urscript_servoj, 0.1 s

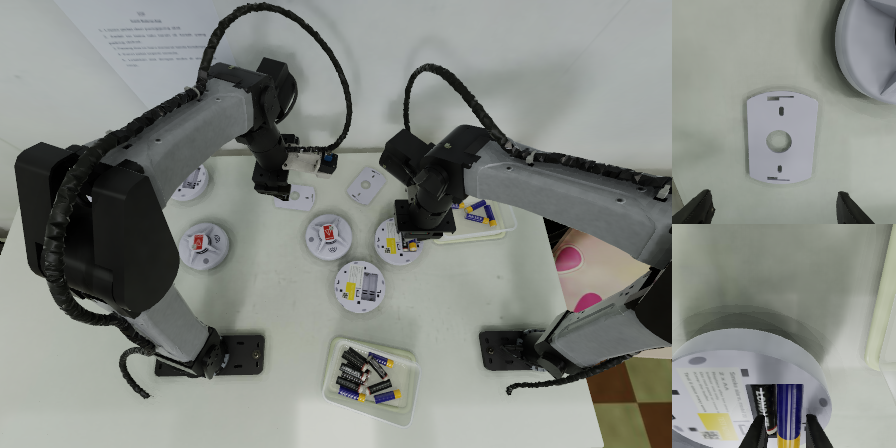R joints 43 106 75 -65 -6 43, 216 -86 54, -15 1 -99, -1 -100 -1, 24. L joints -19 110 85 -64 8 78, 334 167 74, -2 -13 -99, -99 13 1, 73. Camera 43 73 624, 33 -1 -94, -2 -100 0
servoj([0.7421, 1.8518, 1.3148, -1.1331, -0.1102, 0.7497]) # right
rq_move(190) # right
servoj([-0.3393, 1.9164, 1.4867, -1.1182, 0.1324, 1.3594]) # left
rq_move(54) # left

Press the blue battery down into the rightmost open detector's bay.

servoj([0.7455, 1.8395, 1.3579, -1.1952, -0.1077, 0.7653]) # right
rq_move(177) # right
rq_move(52) # left
